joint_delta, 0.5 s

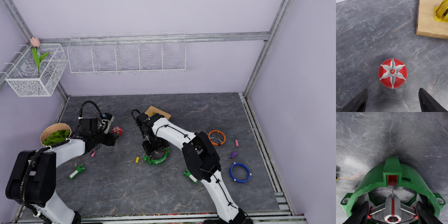R joints 42 131 110 -68 0 13, 333 -8 37, 1 1 -100, 47 -88 -1, 68. L joints -7 99 52 0 11 13, 429 219 61, 65 -27 -71, -39 -92 0, 72. Camera -106 -60 888, 63 -1 -78, -2 -100 -1

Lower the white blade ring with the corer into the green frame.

R500504494509500500506 L500500500500500500501
